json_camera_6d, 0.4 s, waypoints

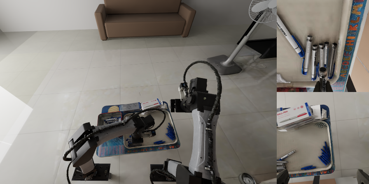R 228 82 602, 0 20 98, 100 0 0, 93. L -10 308 716, -2 65 76, 12 76 -64, 8. Camera 824, 1 -64 -76
{"right": {"position": [0.228, 0.082, 0.602], "rotation": [0.000, -0.979, 0.204, 1.000, 0.001, 0.001], "gripper": 0.093}, "left": {"position": [-0.010, 0.308, 0.716], "rotation": [0.993, -0.076, 0.090, 0.116, 0.759, -0.641], "gripper": 0.008}}

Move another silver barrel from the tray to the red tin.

{"right": {"position": [0.228, 0.082, 0.602], "rotation": [0.000, -0.979, 0.204, 1.000, 0.001, 0.001], "gripper": 0.093}, "left": {"position": [-0.141, 0.226, 0.765], "rotation": [0.990, -0.098, 0.104, 0.142, 0.756, -0.639], "gripper": 0.004}}
